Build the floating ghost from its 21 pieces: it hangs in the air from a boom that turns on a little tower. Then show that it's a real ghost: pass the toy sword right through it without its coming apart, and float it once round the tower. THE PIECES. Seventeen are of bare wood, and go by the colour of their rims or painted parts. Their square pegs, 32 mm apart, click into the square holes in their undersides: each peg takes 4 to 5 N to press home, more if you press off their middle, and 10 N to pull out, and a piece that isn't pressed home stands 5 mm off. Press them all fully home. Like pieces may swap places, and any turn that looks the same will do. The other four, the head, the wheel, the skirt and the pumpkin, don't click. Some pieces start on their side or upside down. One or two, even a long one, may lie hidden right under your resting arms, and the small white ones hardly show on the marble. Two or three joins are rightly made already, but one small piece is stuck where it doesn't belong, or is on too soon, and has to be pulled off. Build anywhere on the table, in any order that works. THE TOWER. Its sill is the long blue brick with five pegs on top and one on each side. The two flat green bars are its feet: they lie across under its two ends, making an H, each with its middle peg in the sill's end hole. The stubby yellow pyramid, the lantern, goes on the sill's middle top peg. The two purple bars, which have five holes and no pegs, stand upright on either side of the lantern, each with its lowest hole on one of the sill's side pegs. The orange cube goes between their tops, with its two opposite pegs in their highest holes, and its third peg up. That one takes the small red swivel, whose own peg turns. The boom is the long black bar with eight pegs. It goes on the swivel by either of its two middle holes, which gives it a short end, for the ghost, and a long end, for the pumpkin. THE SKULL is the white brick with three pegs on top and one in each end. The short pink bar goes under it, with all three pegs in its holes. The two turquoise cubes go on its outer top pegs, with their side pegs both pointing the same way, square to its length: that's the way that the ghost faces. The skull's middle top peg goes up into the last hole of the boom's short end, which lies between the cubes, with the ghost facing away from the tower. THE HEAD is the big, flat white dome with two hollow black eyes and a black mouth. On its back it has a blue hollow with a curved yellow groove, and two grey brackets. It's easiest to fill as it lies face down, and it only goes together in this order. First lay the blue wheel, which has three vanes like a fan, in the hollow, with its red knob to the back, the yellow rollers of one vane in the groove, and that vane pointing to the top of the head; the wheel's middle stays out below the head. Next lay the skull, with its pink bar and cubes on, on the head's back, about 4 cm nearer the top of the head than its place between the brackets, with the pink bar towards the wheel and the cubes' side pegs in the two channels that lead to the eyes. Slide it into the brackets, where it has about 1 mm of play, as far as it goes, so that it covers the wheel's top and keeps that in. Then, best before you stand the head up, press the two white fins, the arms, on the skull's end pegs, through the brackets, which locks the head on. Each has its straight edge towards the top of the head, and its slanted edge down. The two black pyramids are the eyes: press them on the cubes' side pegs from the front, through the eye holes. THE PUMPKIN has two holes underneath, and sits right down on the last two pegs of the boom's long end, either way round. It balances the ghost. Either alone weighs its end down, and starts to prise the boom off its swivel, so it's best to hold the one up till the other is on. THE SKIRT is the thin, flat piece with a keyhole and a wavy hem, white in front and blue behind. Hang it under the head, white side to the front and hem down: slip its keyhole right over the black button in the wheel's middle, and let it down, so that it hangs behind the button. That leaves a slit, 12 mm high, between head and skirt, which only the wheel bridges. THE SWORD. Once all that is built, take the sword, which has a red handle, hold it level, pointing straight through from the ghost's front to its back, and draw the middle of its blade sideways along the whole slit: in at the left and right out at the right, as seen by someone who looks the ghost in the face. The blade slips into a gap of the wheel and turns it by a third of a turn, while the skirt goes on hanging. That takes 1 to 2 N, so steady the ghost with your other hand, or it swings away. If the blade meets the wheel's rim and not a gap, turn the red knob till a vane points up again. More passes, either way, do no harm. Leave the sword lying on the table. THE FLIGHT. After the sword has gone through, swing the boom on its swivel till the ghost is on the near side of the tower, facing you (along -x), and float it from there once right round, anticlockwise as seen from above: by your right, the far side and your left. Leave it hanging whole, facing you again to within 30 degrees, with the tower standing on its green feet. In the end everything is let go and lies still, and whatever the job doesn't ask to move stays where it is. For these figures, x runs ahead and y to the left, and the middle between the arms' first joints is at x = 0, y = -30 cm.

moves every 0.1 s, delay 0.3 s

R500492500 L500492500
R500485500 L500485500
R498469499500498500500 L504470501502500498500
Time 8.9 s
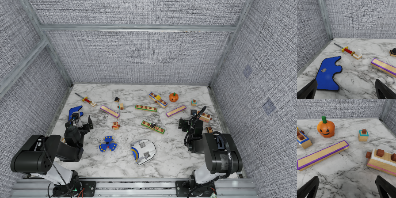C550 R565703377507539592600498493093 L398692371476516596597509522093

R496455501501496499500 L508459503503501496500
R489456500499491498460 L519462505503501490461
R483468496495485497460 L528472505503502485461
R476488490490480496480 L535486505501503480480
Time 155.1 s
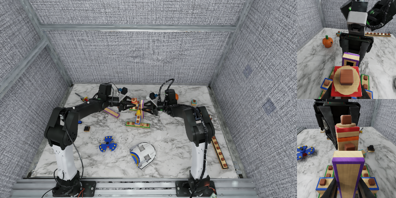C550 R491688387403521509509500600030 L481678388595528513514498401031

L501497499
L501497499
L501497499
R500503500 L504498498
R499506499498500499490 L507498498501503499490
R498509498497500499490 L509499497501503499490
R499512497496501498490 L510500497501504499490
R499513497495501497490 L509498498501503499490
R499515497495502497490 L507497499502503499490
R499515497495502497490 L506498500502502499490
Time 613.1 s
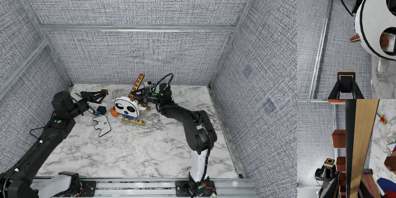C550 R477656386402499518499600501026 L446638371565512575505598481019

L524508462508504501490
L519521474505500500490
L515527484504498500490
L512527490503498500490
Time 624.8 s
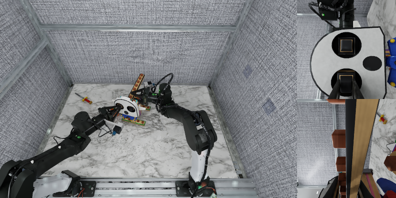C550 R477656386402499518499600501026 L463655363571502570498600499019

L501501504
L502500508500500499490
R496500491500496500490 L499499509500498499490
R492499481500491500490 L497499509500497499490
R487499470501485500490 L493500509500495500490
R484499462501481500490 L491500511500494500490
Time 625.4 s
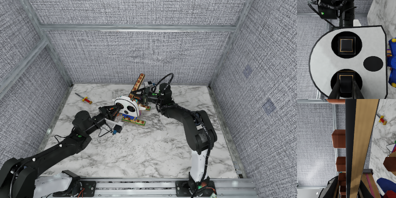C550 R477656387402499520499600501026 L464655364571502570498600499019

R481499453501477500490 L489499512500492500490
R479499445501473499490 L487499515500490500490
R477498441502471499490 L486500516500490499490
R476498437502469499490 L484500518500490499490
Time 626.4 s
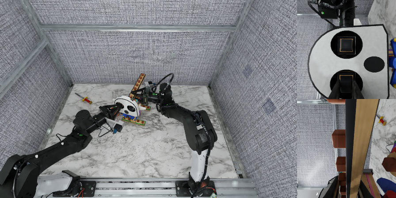C550 R477656387402499520499600501026 L464655365572501569499600500019

R477498439501469499490 L485498514499485501490
R477498439501470500490 L485499515501486500490
R479498445501473500490 L485500514501489499490
R481498451501475500490 L486500513501491499490
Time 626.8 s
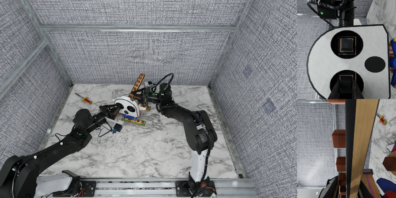C550 R477656386402499519499600501026 L464655365572503570498600498019

R486499461501481500490 L489500510501493499490
R490499472501486500490 L492501506501495499490
R493500480501490500490 L494501504501496499490
R496500486500493500490 L496501502501498499490
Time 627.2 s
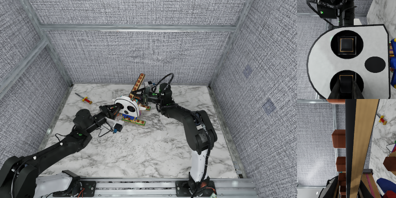C550 R477656386402499519499600501026 L464655365571503570498600498019

R498500491500496500490 L497501500
R497500491501496500490 L497501500
R499500495501498500490 L498502499501499499490
R501500499501499500490 L499501498501500499490
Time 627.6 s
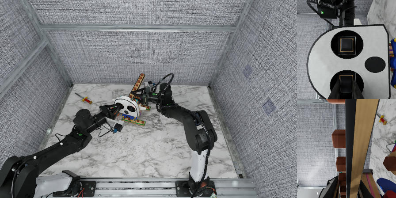C550 R477656387402499519499600500026 L464655365572502570498600499019

R501500501501501500490 L500502497
R502500504501502500490 L500502496501501499490
R504500507501504500490 L501502496
R505501509500505500490 L500502495501502499490
R505501511500505500490 L501501495
R505501510501505500490 L501502495
R504501509501505500490 L502502494
R503501509501505500490 L501502495
R503501509501505500490 L500502495
R503501509501505500490 L501502495
R504501509501505500490 L501502495
R504501509501505500490 L501502495
R503501508501505500490 L500502495
R503501508501505500490 L501502495
R503501508501505500490 L501502495
R503501508501505500490 L501502494
R503501508501504500490 L500502495
R503501508501504500490 L500502495
R503501508500504500490 L501502494
R503501508500504500490 L501502494
R503501508501504500490 L501502494
R503501508501504500490 L500502495
R503501508501504500490 L501502494
R503501508501504500490 L501502494
R503501508500504500490 L501502494
R503501508500504500490 L500502495
R503501507500504500490 L501502495
R503501507500504500490 L501502495
R503501507500504500490 L501502494
R503501507500504500490 L501502495
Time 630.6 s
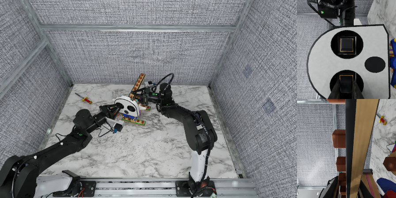C550 R477656387402499519499600500026 L464655365571502570498600499019

R503501507500504500490 L501502495
R503501507500504500490 L500501496
R503501507500504500490 L500501497500501500490
R503501507500503500490 L501500498
R503501506500503499490 L501500498500501500514
R503501506500503499490 L501500499500501500507
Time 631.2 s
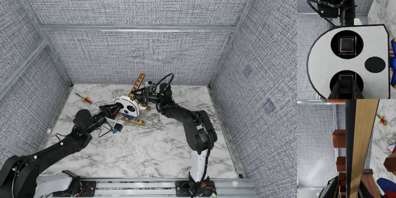C550 R477656387402499520499600500026 L464655366571502570498600499019

R503501506 L501500499500501500505
R500502497
R495502489498492500490 L501500498
R493501486498491500490 L501500497
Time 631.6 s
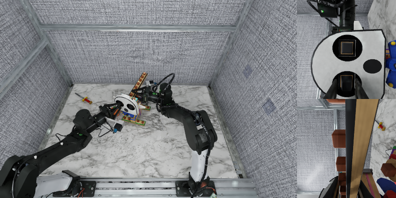C550 R479656391404499528499600502026 L464655366571502570498600499027

R493501485498490500490 L497500488
R493501485498490500490 L494500479
R493501485498490500490 L486506468496501499500
R493501485498490500490 L480514462491501498500
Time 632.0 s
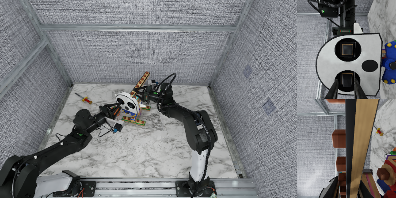C550 R480656392405499531499600502026 L464655366571502570498600499025

R493501485498490500490 L485519473490501499500
R492501483499489500490 L482529482483501498511
R491501482499489500490 L478539489476502496511
R491501483500490499490 L473546491471502494506
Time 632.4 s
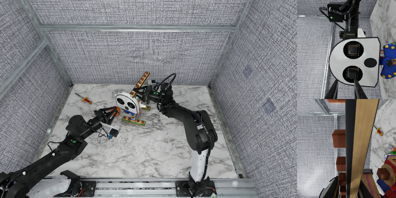C550 R480656392405499531499600502026 L460652356572498570502600502025

R491501483500490499490 L476545490469504492500
R492500485500491499490 L481544493468505490500
R493500487500492499490 L484544494468505489500
R495500490500494500490 L486545498468505488500
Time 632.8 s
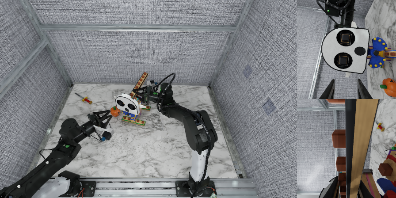C550 R479656390403499525499600501026 L452658354571505571507599486035

R496499492500495500490 L487544499468505487500
R496499492501496500490 L488541502469504486500
R496499493501496500490 L489536504470504485500
R496499493501496500490 L491532508472503485500
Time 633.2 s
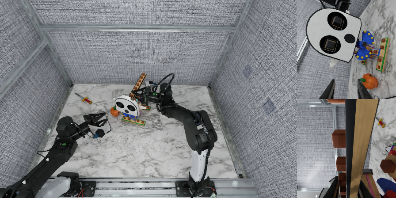C550 R478656388402499522500600501026 L445667356572515567517591461035

R496499493501496500490 L491525512474502485500
R496499493501496500490 L492519517477502485500
R496499493501496500490 L492516520478501484500
R496499493501496500490 L493517523478501484500
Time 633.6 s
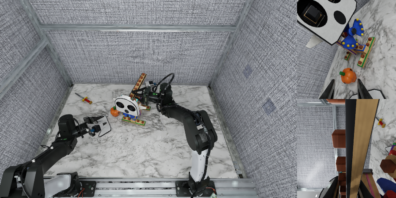C550 R478656388402499522500600501026 L440680360575525561528571436035

R497499495500497500490 L494518524477500484500
R499499497 L495517527478500484500
L496517528477499483500
L497516528479499484500
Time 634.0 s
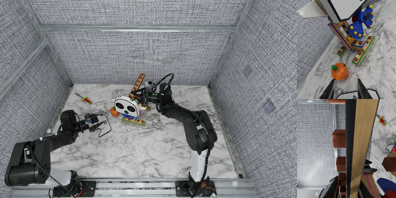C550 R477656387402499519500600501026 L436687368577528556538550422035

L499514525481500485500
L500511521484500487500
L500506511488501491500
L501504507490501492500
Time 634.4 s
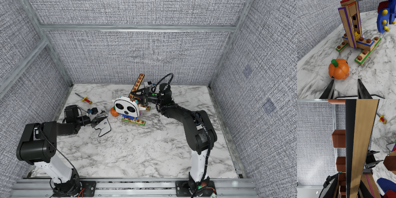C550 R477656386402499518500600501026 L435694379580529553546526415035

L502504506492501493500
L502507507491501494500
L502508506492501494500
L503506505493502495500
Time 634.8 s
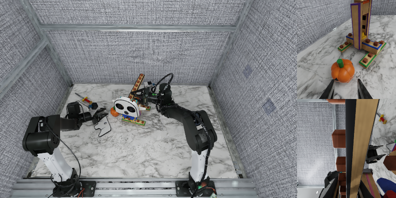C550 R477656386402499518500600501026 L434695385581527551549515414035

L503506503494502495500
L504505503494502496500
L504505503494502496500
L504504503495503496500
